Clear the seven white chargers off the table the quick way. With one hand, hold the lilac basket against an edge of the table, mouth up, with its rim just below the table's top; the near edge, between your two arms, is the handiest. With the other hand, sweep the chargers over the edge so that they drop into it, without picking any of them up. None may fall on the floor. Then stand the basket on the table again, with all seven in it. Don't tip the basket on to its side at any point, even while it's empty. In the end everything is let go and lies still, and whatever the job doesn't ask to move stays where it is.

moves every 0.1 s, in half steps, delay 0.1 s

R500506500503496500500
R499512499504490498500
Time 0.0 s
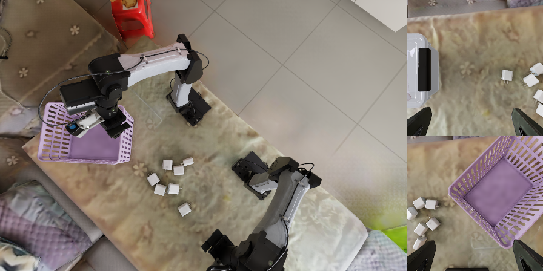C581 R419673284465588469434500575092 L507675182465589470436500577092

R499528499508478500490
R496540496513466498490
R494546495514456500487
R494546492514450500492
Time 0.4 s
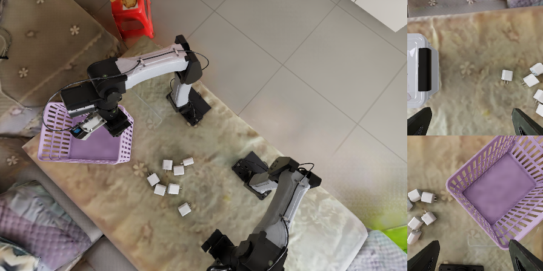C581 R418679285471591471425497567079 L507675182465589470436500577092

R495546490516446501488
R495546490514444502492
R495546490513444501488
R495546490514446500492
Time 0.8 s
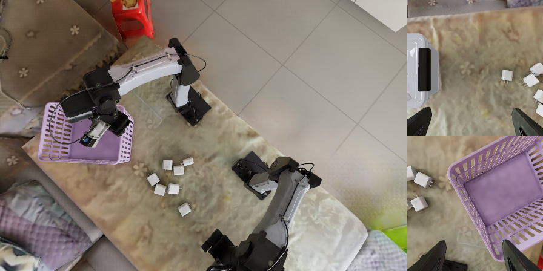C581 R418689284480595474410493542061 L507675182465589470436500577092

R495530490508460500500
R495528490507464501492
R497524492504466501492
R497526492506468500500
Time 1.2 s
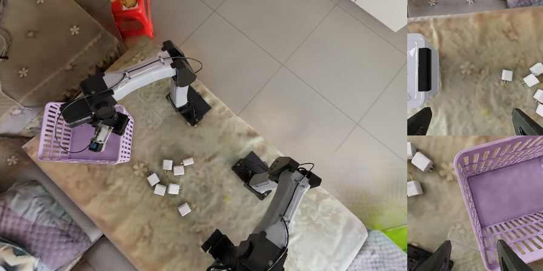C581 R418694284485596477404492526052 L507675182465589470436500577092

R497522492504472501500
R497518492503476500494
R497516494503478500494
R496518493503480500500
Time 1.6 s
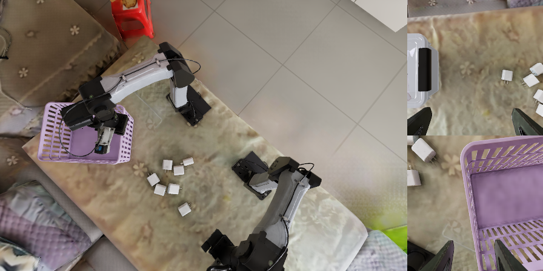C581 R417697283488597479402492515047 L507675182465589470436500577092

R497518492503480500500
R497516494503482500500
R497510494501486501500
R497506494501490501500
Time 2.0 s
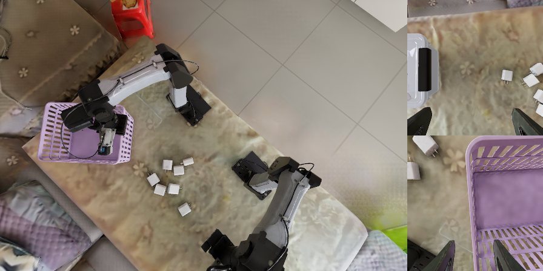C581 R417699283490597480401492509047 L507675182465589470436500577092

R496502496499494501500
R496502496
R496502496
R497502494
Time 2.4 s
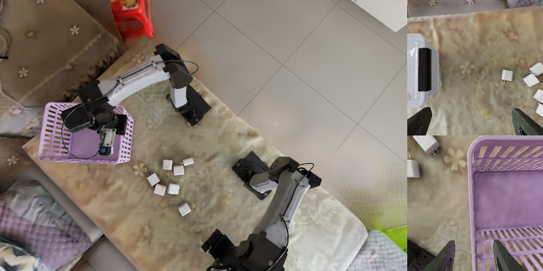C581 R417699283490597480401492508047 L507675182465589470436500577092

R498502496
hold
hold
R498500496
R498500496
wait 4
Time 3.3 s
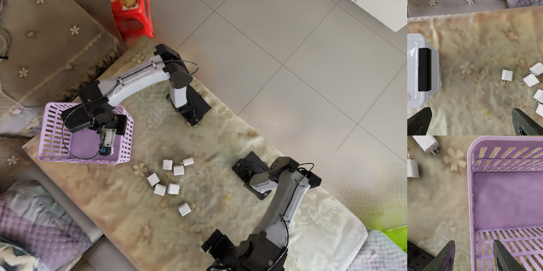C581 R417700283490597479401491507047 L507675182465589470436500577092

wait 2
R500512497
R500524497
R503546500501500499486
R504552501501498499486
R507548504501498499494
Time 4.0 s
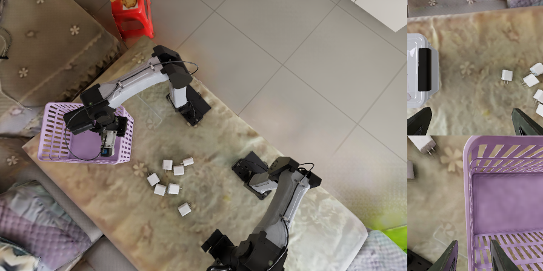C581 R416707282490597479401492506033 L507675182465589470436500577092

R506538503
R506528503
R504520501
R504510501
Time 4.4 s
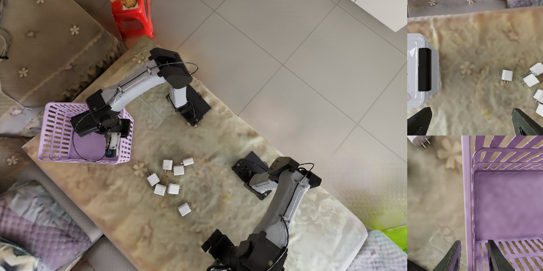C581 R416714283492598480400493506033 L507675182465589470436500577092

R504506501
R504506501
R504508501
R501508501
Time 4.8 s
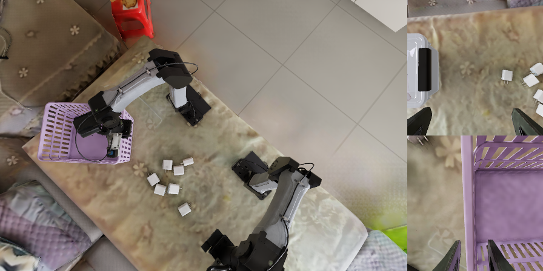C581 R416717283492598480400493506033 L507675182465589470436500577092

R501508501
R504504501499500501466
R504498501499500501466
R501494501497500503489
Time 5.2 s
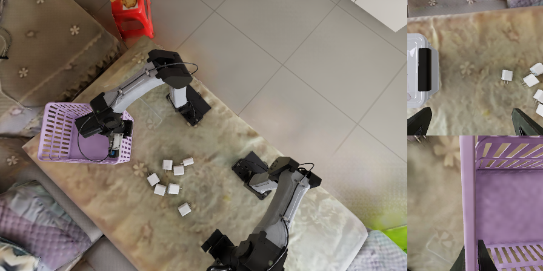C581 R416718283491598480400492505003 L507675182465589470436500577092

R503494503
R504494501
R506494500
R506494500
R506494500
R506494500
R503494500
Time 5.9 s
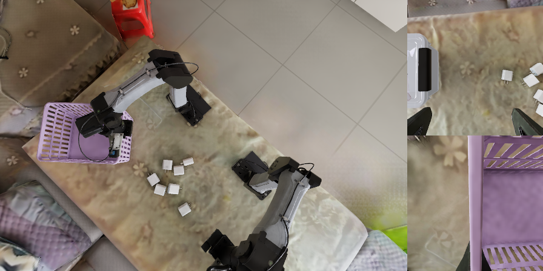C581 R417718283491598480400492504003 L507675182465589470436500577092

R501494499
R500494497
R501494499
R500494500
R500494500
R499494499
R500494497
R500494497
R499494499
R499478499500502503497
R499462499
R507436496499500507497
R514410488497498511497
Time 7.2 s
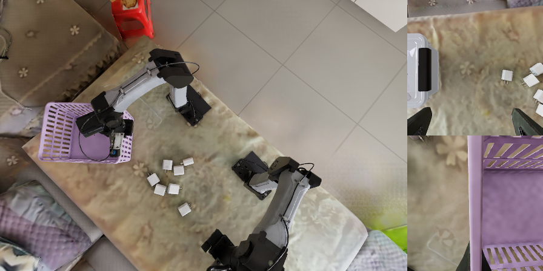C581 R419716283493598481400494504003 L507675182465589470436500577092

R511400483496496518497
R519406474494494521497
R530414471494492521497
R549424472496490518497
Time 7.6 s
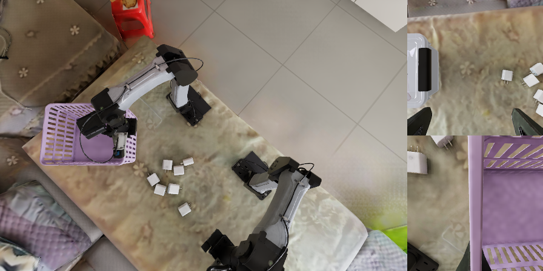C581 R429706280496598480400495497003 L507675182465589470436500577092

R528438479496496518497
R528442479496496518497
R536444479496496518497
R543446478498494517497
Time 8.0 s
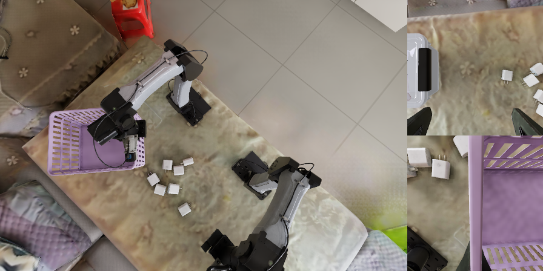C581 R438703277497598479401495490003 L507675182465589470436500577092

R546448477495494520497
R548454479496494518497
R532460484496498518497
R535468486496500516497
